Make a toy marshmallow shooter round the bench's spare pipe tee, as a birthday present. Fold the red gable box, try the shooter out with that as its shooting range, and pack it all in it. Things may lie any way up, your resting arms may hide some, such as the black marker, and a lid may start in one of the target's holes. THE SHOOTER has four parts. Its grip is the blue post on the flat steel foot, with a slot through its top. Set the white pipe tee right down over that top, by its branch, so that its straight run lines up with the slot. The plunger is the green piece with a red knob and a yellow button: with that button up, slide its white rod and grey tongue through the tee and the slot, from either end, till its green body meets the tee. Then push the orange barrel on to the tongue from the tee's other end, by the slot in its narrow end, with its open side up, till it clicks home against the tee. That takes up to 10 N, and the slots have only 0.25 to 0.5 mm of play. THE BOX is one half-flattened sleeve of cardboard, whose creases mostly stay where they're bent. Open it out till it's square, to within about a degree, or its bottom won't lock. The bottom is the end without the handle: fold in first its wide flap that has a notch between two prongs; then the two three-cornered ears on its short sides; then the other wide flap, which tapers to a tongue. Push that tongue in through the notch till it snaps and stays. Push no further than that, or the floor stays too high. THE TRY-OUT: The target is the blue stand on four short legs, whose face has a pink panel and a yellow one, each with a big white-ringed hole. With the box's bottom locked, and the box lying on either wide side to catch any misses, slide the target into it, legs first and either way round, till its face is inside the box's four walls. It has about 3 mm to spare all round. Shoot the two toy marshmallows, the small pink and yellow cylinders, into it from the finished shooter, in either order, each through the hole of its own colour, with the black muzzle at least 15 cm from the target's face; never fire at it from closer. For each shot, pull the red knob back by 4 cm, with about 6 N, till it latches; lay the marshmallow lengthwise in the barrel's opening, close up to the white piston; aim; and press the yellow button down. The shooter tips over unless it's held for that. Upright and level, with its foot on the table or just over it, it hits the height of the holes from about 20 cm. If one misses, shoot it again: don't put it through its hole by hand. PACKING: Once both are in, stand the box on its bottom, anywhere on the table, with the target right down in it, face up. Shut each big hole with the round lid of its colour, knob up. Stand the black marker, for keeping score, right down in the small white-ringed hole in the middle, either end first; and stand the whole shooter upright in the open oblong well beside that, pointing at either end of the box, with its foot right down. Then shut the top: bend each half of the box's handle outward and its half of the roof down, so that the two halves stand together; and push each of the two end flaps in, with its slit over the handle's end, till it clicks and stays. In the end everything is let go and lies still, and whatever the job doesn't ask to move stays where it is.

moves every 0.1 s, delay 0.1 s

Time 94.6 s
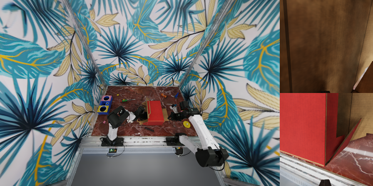C551 R569681320451586516587549504000 L531722338578561512560421509000

R497450530509499504500 L491512497496497506500
R499455536508501505500 L491512497496497506500
R501461541507502506500 L491512497496497506500
R504479540504504507514 L491512497496497506500
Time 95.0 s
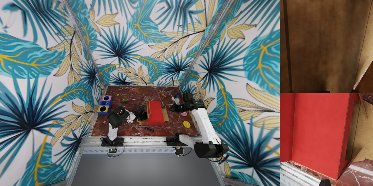C551 R569663335449581529586550512000 L531722338578561512560421509000

R506493538502504508513 L491512497496497506500
R506502536500504508509 L491512497496497506500
R502501525500502507500 L491512497496497506500
R503508523500503508510 L491512497496497506500
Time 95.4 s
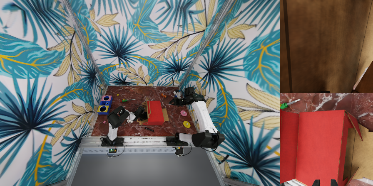C551 R573661349447577535584554509013 L531722338578561512560421509000

R506516521498504509510 L491512497496497506500
R509525524496505510506 L491512497496497506500
R507527517493504509500 L491512497496497506500
R505533510492504509509 L491512497496497506500
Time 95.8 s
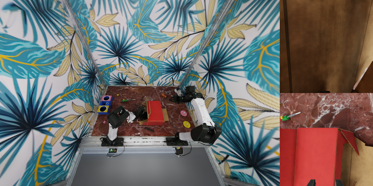C551 R577665358444573539581558506023 L531722338578561512560421509000

R505535506492504510509 L491512497496497506500
R507543505491505512505 L491512497496497506500
R505536503491505510500 L491512497496497506500
R505537501492505511510 L491512497496497506500
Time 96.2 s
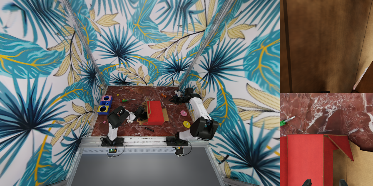C551 R581675363442572538577563499031 L531722338578561512560421509000

R505536499492505511510 L491512497496497506500
R506543497491506513505 L491512497496497506500
R504537495491505511500 L491512497496497506500
R503537492491505512513 L491512497496497506500
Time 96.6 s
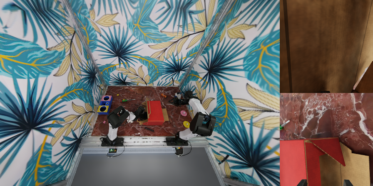C551 R586686364439569538572569492041 L531722338578561512560421509000

R503536491492506513513 L491512497496497506500
R503541488491507514507 L491512497496497506500
R502537487491506513500 L491512497496497506500
R499530487493505512500 L491512497496497506500
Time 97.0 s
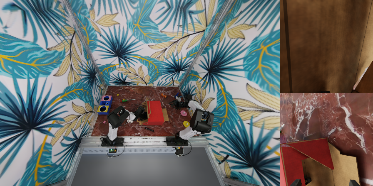C551 R589698363436566539566574484053 L531722338578561512560421509000

R497523487494504511500 L491512497496497506500
R495522485494504511500 L491512497496497506500
R494520485493504510500 L491512497496497506500
R493517486493503510500 L491512497496497506500
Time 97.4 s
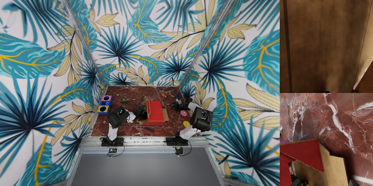C551 R592704362434563541561577480053 L531722338578561512560421509000

R493514487493503509500 L491512497496497506500
R493514487493502509500 L491512497496497506500
R492514485492502509500 L491512497496497506500
R492514484492502509500 L491512497496497506500
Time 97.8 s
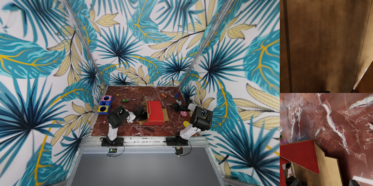C551 R593708362433561542558578478053 L531722338578561512560421509000

R491513484492502509500 L491512497496497506500
R491511485493502508500 L491512497496497506500
R490508486493501507500 L491512497496497506500
R490506487493501507500 L491512497496497506500
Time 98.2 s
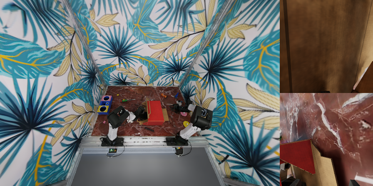C551 R593710361433560543556579477053 L531722338578561512560421509000

R490505487493501507500 L491512497496497506500
R489505487493501507500 L491512497496497506500
R489505487493501507500 L491512497496497506500
R489506486492501507500 L491512497496497506500
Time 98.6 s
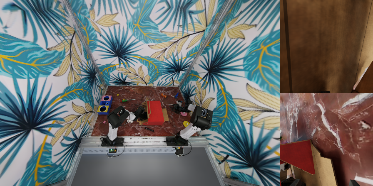C551 R593710361433560543556579477053 L531722338578561512560421509000

R489505486492501507500 L491512497496497506500
R489505486492501507500 L491512497496497506500
R489505486492501507500 L491512497496497506500
R489505486493501507500 L491512497496497506500
R489505486493500507500 L491512497496497506500
R491504488494500506500 L491512497496497506500
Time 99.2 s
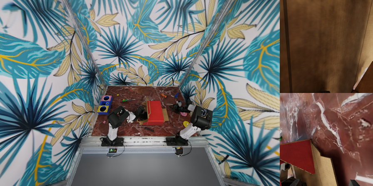C551 R593710360432560543555580476053 L531722338578561512560421509000

R493503490494500505500 L491512497496497506500
R493503491495500505500 L491512497496497506500
R493503491495500505500 L491512497496497506500
R493503491495500505500 L491512497496497506500
R493503491495500505500 L491512497496497506500
R493503491495500504500 L491512497496497506500
R493503491495500504500 L491512497496497506500
R493503491495500504500 L491512497496497506500
R494503491495500504500 L491512497496497506500
R494503491495500504500 L491512497496497506500
R494503492495500504500 L491512497496497506500
R494503492496500504500 L491512497496497506500
R494503493496500504500 L491512497496497506500
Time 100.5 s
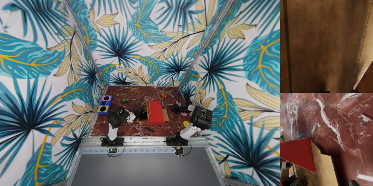C551 R592711360431559542554580475053 L531722338578561512560421509000

R495503493496500504500 L491512497496497506500
R495503493496500503500 L491512497496497506500
R495503493496500503500 L491512497496497506500
R495503493496500503500 L491512497496497506500
R495503493496500503500 L491512497496497506500
R495503493496500503500 L491512497496497506500
R495503493496500503500 L491512497496497506500
R495503493496500503500 L491512497496497506500
R495503493496500503500 L491512497496497506500
R496502494497500503500 L491512497496497506500
R497502496497501502500 L491512497496497506500
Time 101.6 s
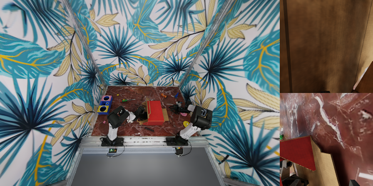C551 R592711359430559541553581473053 L531722338578561512560421509000

R498500498 L491512497496497506500
L491512497496497506500
L491512497496497506500
L491512497496497506500
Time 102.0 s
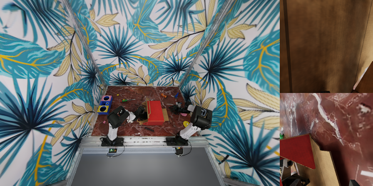C551 R591712358430559540551581471053 L531722338578561512560421509000

R497504500500496500500 L491512497496497506500
R494507499501493500500 L491512497496497506500
R492509500501490500500 L491512497496497506500
R494504503503491499500 L491512497496497506500
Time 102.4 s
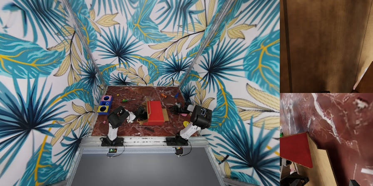C551 R590714357428559537551581470053 L531722338578561512560421509000

R495500505504491499500 L491512497496497506500
R496500505505491498500 L491512497496497506500
R494502505504491499500 L491512497496497506500
R493504504503490499500 L491512497496497506500
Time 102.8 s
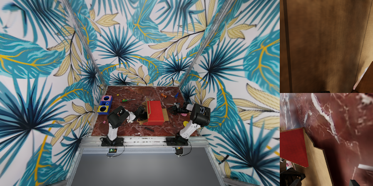C551 R589716357426559532553581474053 L531722338578561512560421509000

R494503504503491499500 L491512497496497506500
R497500504503494499500 L491512497496497506500
R499498504503496499500 L491512497496497506500
R500497504503497499500 L491512497496497506500
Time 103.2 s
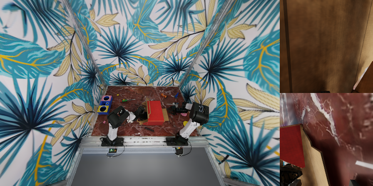C551 R587718356424559528554581477053 L531722338578561512560421509000

R500497504503497499500 L491512497496497506500
R500497505503497499500 L491512497496497506500
R500497505503498499500 L491512497496497506500
R500497505503498499500 L491512497496497506500
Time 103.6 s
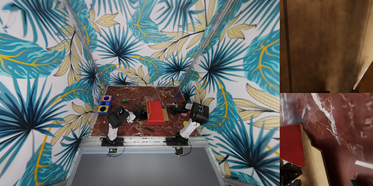C551 R587717356424559527554581478053 L531722338578561512560421509000

R500497505503498499500 L491512497496497506500
R500497505503498499500 L491512497496497506500
R500497505503498499500 L491512497496497506500
R500497505503498499500 L491512497496497506500
R500497505502498499500 L491512497496497506500
R500498503 L491512497496497506500
L491512497496497506500
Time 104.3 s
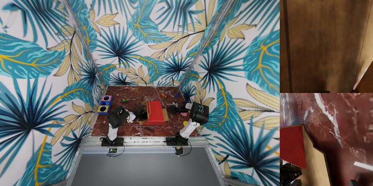C551 R587717358424559528555581480053 L531722338578561512560421509000

L491512497496497506500
L491512497496497506500
R495501499 L491512497496497506500
R490501499 L491512497496497506500
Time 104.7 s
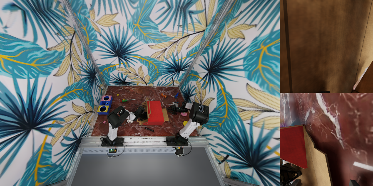C551 R587717358424559528555581481053 L531722338578561512560421509000

R486501500 L491512497496497506500
R484501499 L491512497496497506500
R485500499 L491512497496497506500
R486497500 L491512497496497506500
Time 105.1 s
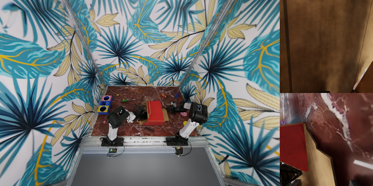C551 R582718357423559525556581481053 L531722338578561512560421509000

R494495502503507500500 L491512497496497506500
R501495503503512502500 L491512497496497506500
R507495504504515503500 L491512497496497506500
R509494507504517503500 L491512497496497506500
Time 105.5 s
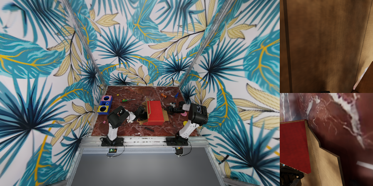C551 R579718356423558528554582478053 L531722338578561512560421509000

R510494508504517503500 L491512497496497506500
R510494508504516503500 L491512497496497506500
R510494509504516503500 L491512497496497506500
R510494508505515502500 L491512497496497506500
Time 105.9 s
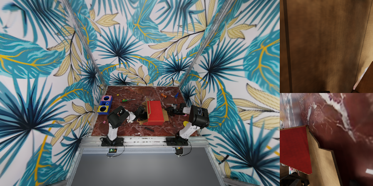C551 R580718356426554539547584472053 L531722338578561512560421509000

R510494508505515502500 L491512497496497506500
R510494508505515501500 L491512497496497506500
R509491509504512501500 L491512497496497506500
R509487508504510500500 L491512497496497506500
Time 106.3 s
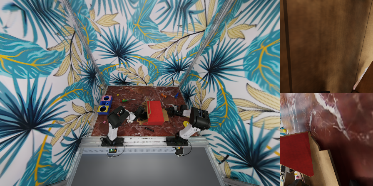C551 R581718356429551548540586468053 L531722338578561512560421509000

R503481509504507498500 L491512497496497506500
R497478506504505498500 L491512497496497506500
R493477505503505497500 L491512497496497506500
R489478503502504498500 L491512497496497506500
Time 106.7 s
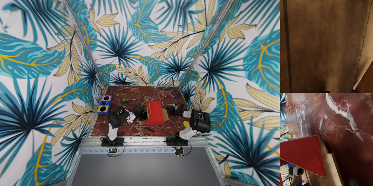C551 R580712357430549552538587469053 L531722338578561512560421509000

R488480501500504498500 L491512497496497506500
R488481501499504499500 L491512497496497506500
R487482500499504499500 L491512497496497506500
R484480500500503500500 L491512497496497506500
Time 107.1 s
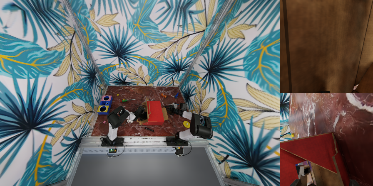C551 R576706358432550553540587469053 L531722338578561512560421509000

R489485500500503501500 L491512497496497506500
R496491501499504501500 L491512497496497506500
R510496501499504500500 L491512497496497506500
R518497501500504500500 L491512497496497506500
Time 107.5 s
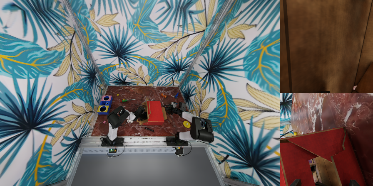C551 R572703358432550553539586468053 L531722338578561512560421509000

R522495502502503499500 L491512497496497506500
R518493505504501499500 L491512497496497506500
R514494505504500498500 L491512497496497506500
R512495504504499498500 L491512497496497506500
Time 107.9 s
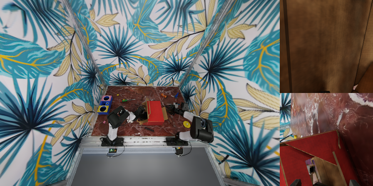C551 R577703357433551554537586465053 L531722338578561512560421509000

R513495503504500498500 L491512497496497506500
R513495504504500499500 L491512497496497506500
R512495504504500499500 L491512497496497506500
R512496505503500498500 L491512497496497506500
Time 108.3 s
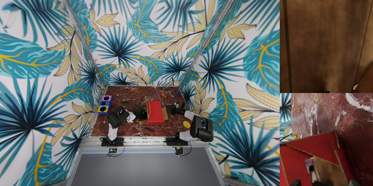C551 R580703357432551553537586466053 L531722338578561512560421509000

R512496505504500498500 L491512497496497506500
R510495505504500498500 L491512497496497506500
R507496504504500498500 L491512497496497506500
R505495504503500498500 L491512497496497506500
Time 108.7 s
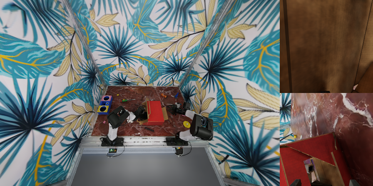C551 R582703357432551553538586466053 L531722338578561512560421509000

R504495504503501498500 L491512497496497506500
R505495505503501499500 L491512497496497506500
R505496505504501499500 L491512497496497506500
R505496505504501499500 L491512497496497506500
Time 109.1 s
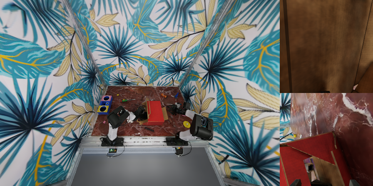C551 R582703357432551553538586466053 L531722338578561512560421509000

R505496505504501498500 L491512497496497506500
R505496505504501498500 L491512497496497506500
R505496505503501498500 L491512497496497506500
R505496505503501498500 L491512497496497506500
R505496505503501498500 L491512497496497506500
R505496506504501498500 L491512497496497506500
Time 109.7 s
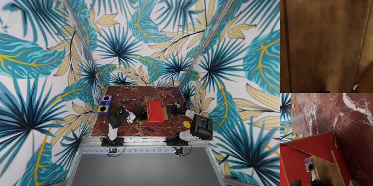C551 R582703357431551552537586466053 L531722338578561512560421509000

R505496506504501498500 L491512497496497506500
R505496506504501498500 L491512497496497506500
R508486504503499496494 L491512497496497506500
R511477502502497495494 L491512497496497506500
R512466498501495494480 L491512497496497506500
R509463490500494494483 L491512497496497506500
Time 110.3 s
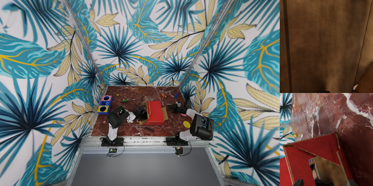C551 R584699358432552552540586467044 L531722338578561512560421509000

R505466480498492495473 L491512497496497506500
R503469473496491496481 L491512497496497506500
R502496475496491497478 L491512497496497506500
R501521478496492498487 L491512497496497506500
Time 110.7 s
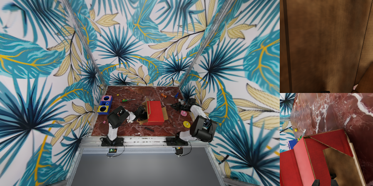C551 R587688356431555548546584471008 L531722338578561512560421509000

R500537482496493499500 L491512497496497506500
R499547485496495499500 L491512497496497506500
R499548487499497499500 L491512497496497506500
R500537492501498498500 L491512497496497506500
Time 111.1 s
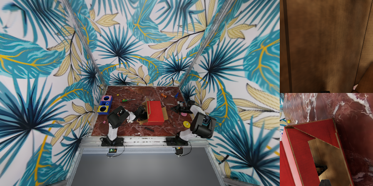C551 R587697351428556540548583470000 L531722338578561512560421509000

R501536493503499497500 L491512497496497506500
R501538494504500497500 L491512497496497506500
R499544489502500497500 L491512497496497506500
R497546487 L491512497496497506500
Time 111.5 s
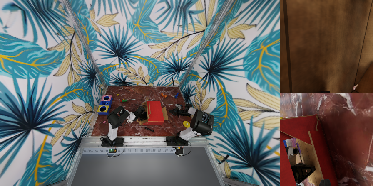C551 R586709348427556539548583471000 L531722338578561512560421509000

R489531493503500497500 L491512497496497506500
R482517498504501497500 L491512497496497506500
R480498503504501497500 L491512497496497506500
R482486505503502497500 L491512497496497506500
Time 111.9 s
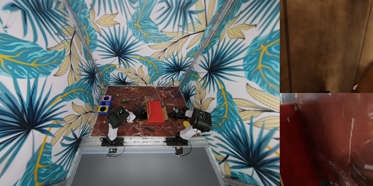C551 R581719344426556537548583471000 L531722338578561512560421509000

R487477507503504497500 L491512497496497506500
R486478503500504498500 L491512497496497506500
R481481498497504499500 L491512497496497506500
R478483497496504500500 L491512497496497506500
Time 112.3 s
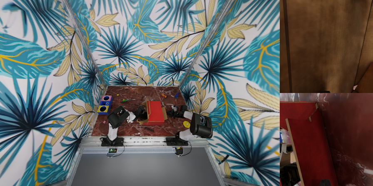C551 R575711346427556540551583476000 L531722338578561512560421509000

R476487496497504501500 L491512497496497506500
R477491497497504502500 L491512497496497506500
R483495498498504502500 L491512497496497506500
R486497499500504505500 L491512497496497506500
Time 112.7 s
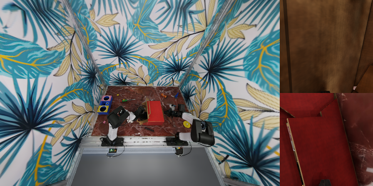C551 R568707345427557539551582475000 L531722338578561512560421509000

R487498500502504507500 L491512497496497506500
R489498500503503507500 L492511497496497506500
R488496500504502507500 L491511497496497506500
R488495501505501508500 L491512497496497506500
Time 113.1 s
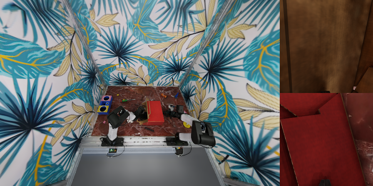C551 R565707345426554540547584473000 L531722338578561512560421509000

R487494501506500507500 L491512497496497506500
R487494501506500508500 L491512497496497506500
R487494500506500508500 L491512497496497506500
R485494500506499508500 L492511497496497506500
